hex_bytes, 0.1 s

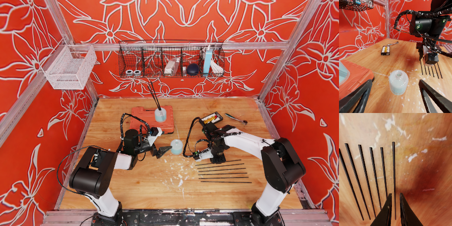R 223 845 396, 1 100 0, -12 0 99, 16. L -22 753 462, 89 18 41, 42 -1 -91, 92. Camera 877, 0 76 65, 100 0 0

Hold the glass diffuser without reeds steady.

800800800800800800D367FE81E805800800800000
